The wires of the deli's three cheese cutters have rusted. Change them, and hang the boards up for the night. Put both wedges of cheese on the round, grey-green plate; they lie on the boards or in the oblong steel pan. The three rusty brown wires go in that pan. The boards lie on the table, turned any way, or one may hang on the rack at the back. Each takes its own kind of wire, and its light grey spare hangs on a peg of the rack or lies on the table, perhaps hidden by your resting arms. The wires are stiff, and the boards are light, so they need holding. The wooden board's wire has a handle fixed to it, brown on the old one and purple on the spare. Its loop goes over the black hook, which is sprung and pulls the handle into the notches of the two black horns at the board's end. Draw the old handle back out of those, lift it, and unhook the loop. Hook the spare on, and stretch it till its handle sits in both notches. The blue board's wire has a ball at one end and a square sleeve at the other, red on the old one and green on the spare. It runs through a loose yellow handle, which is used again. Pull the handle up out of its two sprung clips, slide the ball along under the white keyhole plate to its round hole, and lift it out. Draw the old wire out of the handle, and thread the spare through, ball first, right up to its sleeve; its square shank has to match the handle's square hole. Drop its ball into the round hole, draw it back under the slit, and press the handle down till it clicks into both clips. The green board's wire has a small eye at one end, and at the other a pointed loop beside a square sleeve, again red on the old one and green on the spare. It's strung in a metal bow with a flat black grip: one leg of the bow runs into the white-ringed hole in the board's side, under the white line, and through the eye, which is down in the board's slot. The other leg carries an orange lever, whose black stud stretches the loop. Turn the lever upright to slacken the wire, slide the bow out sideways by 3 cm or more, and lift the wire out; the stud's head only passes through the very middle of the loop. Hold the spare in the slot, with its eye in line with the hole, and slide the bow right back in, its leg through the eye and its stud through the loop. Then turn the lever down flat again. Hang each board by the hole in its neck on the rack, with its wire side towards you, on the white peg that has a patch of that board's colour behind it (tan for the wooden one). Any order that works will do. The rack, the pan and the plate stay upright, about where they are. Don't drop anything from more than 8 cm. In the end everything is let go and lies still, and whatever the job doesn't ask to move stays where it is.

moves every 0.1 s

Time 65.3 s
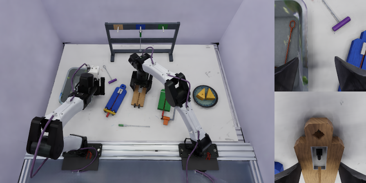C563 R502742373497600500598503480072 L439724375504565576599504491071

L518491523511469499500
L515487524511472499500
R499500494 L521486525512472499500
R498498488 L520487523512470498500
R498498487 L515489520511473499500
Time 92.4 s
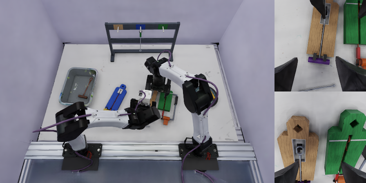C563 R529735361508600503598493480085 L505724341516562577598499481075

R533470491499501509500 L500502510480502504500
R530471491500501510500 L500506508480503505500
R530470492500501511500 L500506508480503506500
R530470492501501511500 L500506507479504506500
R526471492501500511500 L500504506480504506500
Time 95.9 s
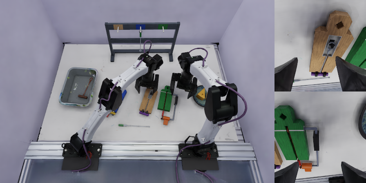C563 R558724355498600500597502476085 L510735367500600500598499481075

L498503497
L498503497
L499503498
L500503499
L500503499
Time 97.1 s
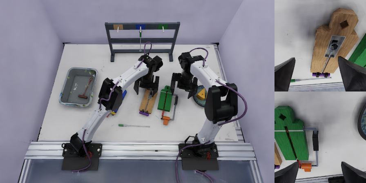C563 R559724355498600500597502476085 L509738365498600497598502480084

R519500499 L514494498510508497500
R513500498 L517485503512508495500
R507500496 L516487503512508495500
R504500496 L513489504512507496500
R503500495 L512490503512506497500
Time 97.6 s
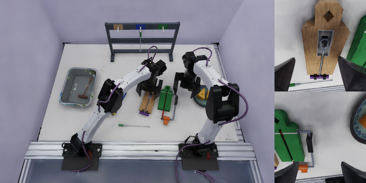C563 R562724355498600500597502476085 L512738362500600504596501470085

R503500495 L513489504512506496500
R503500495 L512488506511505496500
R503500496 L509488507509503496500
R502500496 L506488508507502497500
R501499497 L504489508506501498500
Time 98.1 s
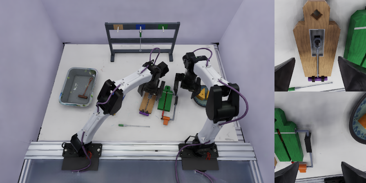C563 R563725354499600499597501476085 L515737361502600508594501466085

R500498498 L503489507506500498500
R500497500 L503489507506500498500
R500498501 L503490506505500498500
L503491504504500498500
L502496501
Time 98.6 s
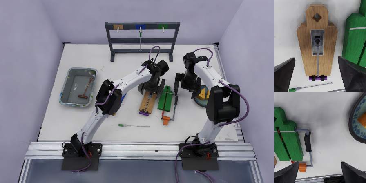C563 R563724354498600500597501477085 L516734364505599514594500466085

hold
L500504498
L499504498
L499503499
L499502499
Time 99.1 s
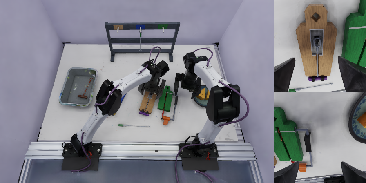C563 R563724354498600500597501476085 L516735363505599514594501466085

L500501500
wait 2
L501505500
L501509500
L501512500
L500514499
L501513500
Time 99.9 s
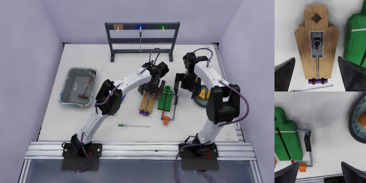C563 R563724354498600500597501476085 L515737363504599514594501466085

L502512500
L502511500
L502512500
L501510499
L501507500
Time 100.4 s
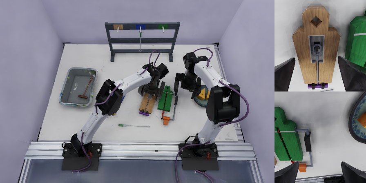C563 R563724354498600500597501476085 L516740363505599514594500466085

L501506500
L501504499
L501504499
L500504499
L500504499
L500504499
L500504499
L500504499
L500504499
L500504499
L500504498
L500504499499500501460
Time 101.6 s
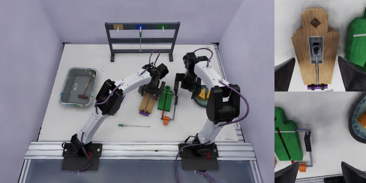C563 R563724354498600500597501476085 L516740363505599514594500465080

L500503499499500501460
L499503499499500501460
L499503499499500501460
L499503499499500501460
L499503499499500501460
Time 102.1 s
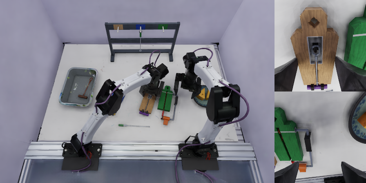C563 R563724354498600500597501476085 L516740363505599514594500465072

L499488499
L498473499
L498465499
L493453502504500499490
L489445505507499498490
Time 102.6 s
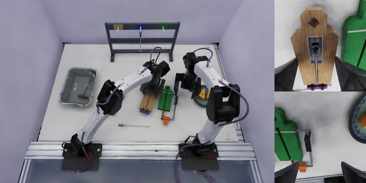C563 R563724354498600500597501476085 L516736364504599514594501465072

L484444507510498498490
L480433514516497496490
L478424521521496494490
L477427523522496493490
R485501502 L477435527524496493490
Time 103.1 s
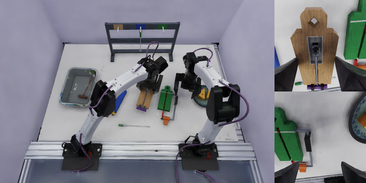C563 R563724354498600500597501476085 L511722365504597525594505467072

R470502504 L475444531525495493490
R462503505 L475452531524496494490
R454504505 L476450534526495493490
R454504505 L478446536528496492490
R459503505500503500500 L479447534528496492490
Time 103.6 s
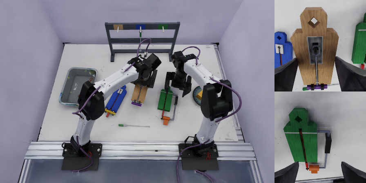C563 R549725358498600500598502479085 L503714371505590543596508472072

R465512503500503500500 L476444537530495492490
R471520501500503500500 L473441540533494491490
R482527500500503500500 L470441543536493491490
R489532500 L468439545538493490490
R494525498 L468438547540493490490
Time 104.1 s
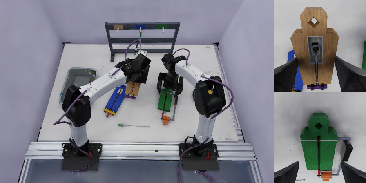C563 R541732361497600501597503477085 L494707380507576565597510478072

R497517495 L469437548541493489490
R497510494 L479443539533494491490
R498506493 L479442539534494490490
R499506491 L478441539535494490490
R499506490 L470444538538493489490
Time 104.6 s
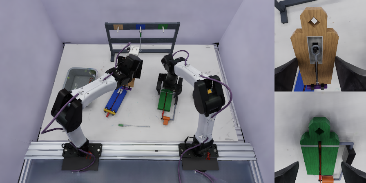C563 R541734361497600502597503476085 L488702389508558581598511482072

R499505491 L464442540540491489490
R498502495 L474440534535493489490
R499500498 L476439534537493489490
L475440533539494488490
L473448537538494489490
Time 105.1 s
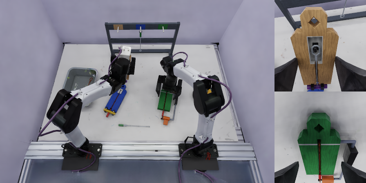C563 R540736359498600500597502476085 L478701400506533594599510491072

L473452538534494490490
L481452538531495490490
L489456527525497491490
L493460521520499493490
L495462518516500494490
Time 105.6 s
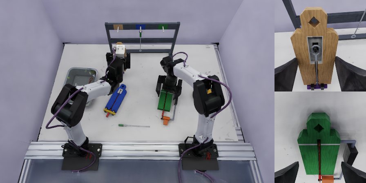C563 R540736359498600500597502476085 L473699410501516599600506498072

L495463519514500494490
L495464519513500495490
L496460519513500494490
L497457518514501494490
L497457518514500494490
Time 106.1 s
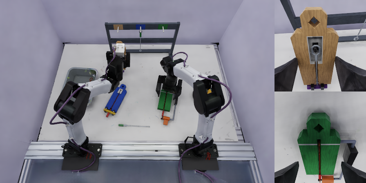C563 R540736359498600500597502476085 L473701414502516599600506497072

L497459518514500494490
L497459515513500495490
L496458512513500495490
L496457510513500495490
L496457509513500495490
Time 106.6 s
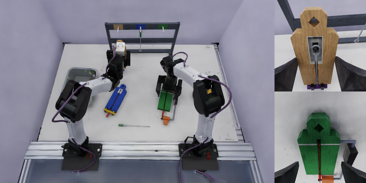C563 R540736359498600500597502476085 L473701416502515599600506497072

L496458509513500495490
L496460507513500495490
L497465505511500495490
L499472502509500496490
L501478500506500497490
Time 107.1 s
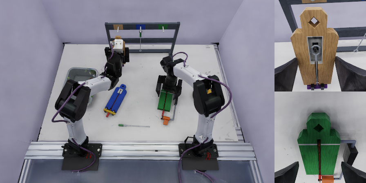C563 R540736359498600500597502476085 L472694418502507600600503498072

L501483499504500497490
L500489498503500498490
L501495498
L501503499
L501508499
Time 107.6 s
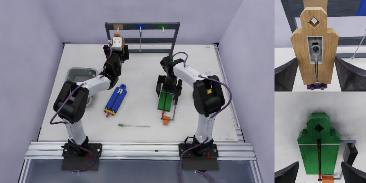C563 R540736359498600500597502476085 L472688418502502600600501498072

L501508499
L501508499
L501508499
L501508499
L501508499
L500508499
L500508499
R500504501 L500508506
R500508501 L501509511
R500508501 L501508512
R499510501 L502507515499499500490
R499511502 L500506516
R499512501 L499504516
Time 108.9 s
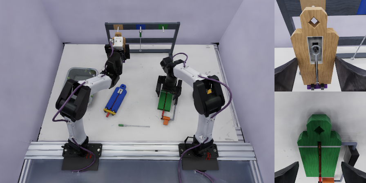C563 R540737359497600501597503476085 L473690421502503600600501498072

R499512501 L498504514
R499513501 L498504514
R499515501499500499500 L498504514500498500490
R500518500 L499504515
R500517499 L498504513
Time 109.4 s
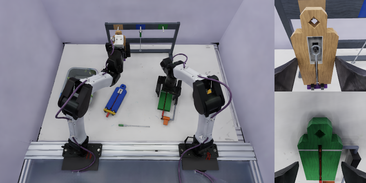C563 R540739360497600503597503476085 L474690424501502600600501499072

R500514499 L497504510
R499512499 L496503508
R500512499 L495503507
R500512498 L496503507
R500512498 L496503507
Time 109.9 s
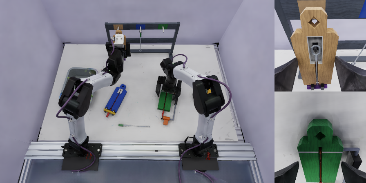C563 R540740360497600503597503476085 L474690425501502600600501499072

R500510498 L496504506
R500507498 L497504503
R499502499 L499502501
hold
hold
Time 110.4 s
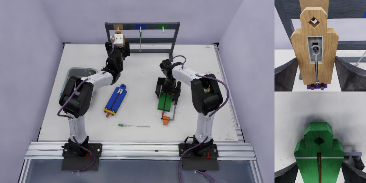C563 R540742359498600500597502476085 L473691426500503600600501500072

hold
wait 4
R500499500501500500460
R500499501501500500460
R500499501501500500460
R500499500501500501460
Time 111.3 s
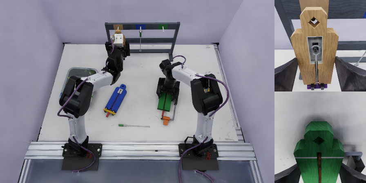C563 R540742359498600500597502477072 L473691426500503600600501500072

R500499500501500501460
R500499500501500500460
R500484500 L500500503
R500469500 L500501506
R500461500 L500501508
R499454500501493501490 L499502510501499499490
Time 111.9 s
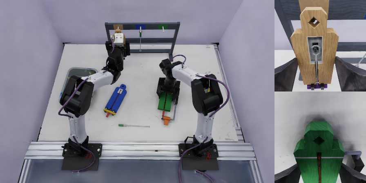C563 R540740359499600500597501477072 L473691427499503600600501501072

R498452500502486502490 L498502512
R498459496501479501490 L498502509
R498467492500473500490 L498501506
R499473491499471500490 L499500502
R499476492500469500490
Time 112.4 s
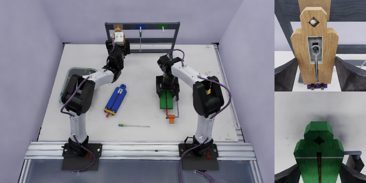C563 R539732358499600500600501499072 L473692430498502600600501502072

R500476494501469501490
R499476496502469501490
R499476496502468502490
R499477496502468502490
R499478496502468501490
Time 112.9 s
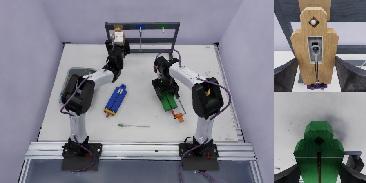C563 R539730356499600499594501533072 L473692430498502600600501502072

R499479496502469501490
R499480495501469501490
R500481495501469501490
R501482494501468501490
R501483494501468501490
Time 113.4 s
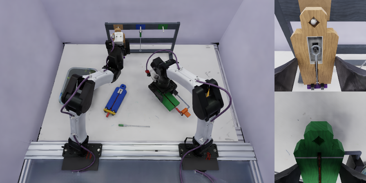C563 R537728355499600500577501563072 L473692430499503600600500501072

R501485492500468500490
R501487491500468500490
R502489491499468499490
R502489490499469499490
R502489492500469500490
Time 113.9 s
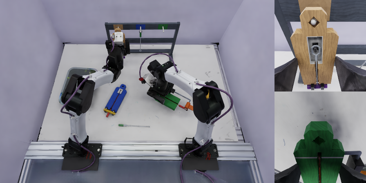C563 R536727353499600499551501586072 L473692430499502600600500501072

R502489492500469500490
R502489493500468500490
R500489494501468501490
R500491494501468501490
R499491494501468501490
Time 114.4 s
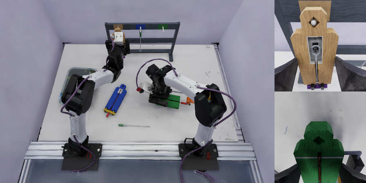C563 R536727350500600498522502598072 L473692430499502600600500501072

R498491496501469501490
R497492497501469501490
R497493497501469501490
R498494496501468501490
R498493497501468501490
